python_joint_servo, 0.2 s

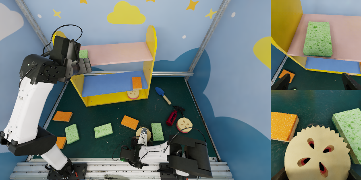R joints 79 96 36 -31 48 91, 167 -116 23, 73 -16 -66, -21 -98 1, 85. L joints -27 102 142 -82 -34 -28, 387 217 443, 80 23 -56, 28 -96 0, 92. Camera -51 -55 800, 63 -2 -78, -1 -100 2
right.servo_j([1.386, 1.667, 0.629, -0.549, 0.844, 1.594])
right.gripper.move(0.085)
left.servo_j([-0.474, 1.784, 2.476, -1.429, -0.595, -0.481])
left.gripper.move(0.092)

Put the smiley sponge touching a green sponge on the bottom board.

right.servo_j([1.385, 1.621, 0.651, -0.626, 0.837, 1.592])
right.gripper.move(0.077)
